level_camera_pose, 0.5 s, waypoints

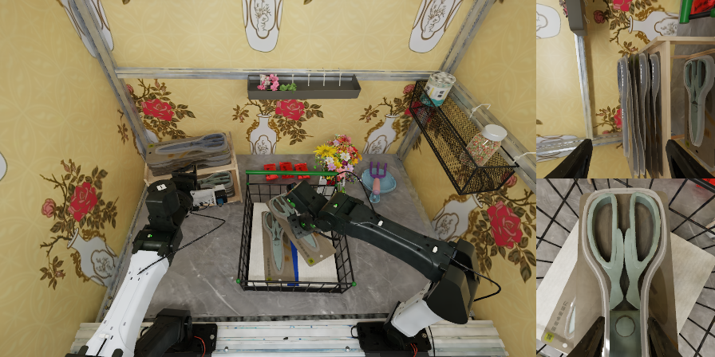R 94 701 404, -19 88 43, 89 -2 45, 38. L -212 575 484, 12 22 97, -1 98 -22, 68. Camera 884, 0 77 64, 100 0 0
R524675351481588543589498545038 L447644371512522597499598478068

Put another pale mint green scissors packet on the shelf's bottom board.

R516663352469587539578500563000 L461652361534518592494598483069
